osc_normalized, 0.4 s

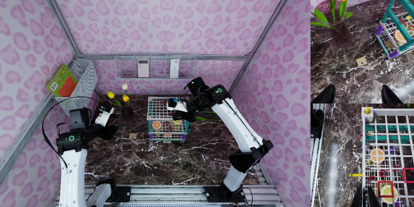R 291 -36 319, 1 64 -77, 100 -2 1, 7. L 257 282 304, 64 -31 -71, -43 -90 0, 62. Camera -81 59 886, 63 1 -77, 0 -100 -1

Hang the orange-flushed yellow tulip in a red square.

[-0.015, -0.020, 0.014, -0.014, 0.013, 0.004, 0.53, 0.260, 0.008, 0.097, 0.000, -0.362, -0.076, -0.18]
